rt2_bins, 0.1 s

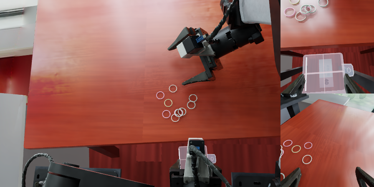R 297 -12 31, -28 86 -43, 92 37 12, 93. L 58 -44 -6, 65 1 -76, 1 -100 -1, 67. Camera 3 -15 724, 30 14 -94, 4 -99 -13

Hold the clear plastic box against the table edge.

0 128 128 128 128 128 128 0 128 128 128 128 127 127 83
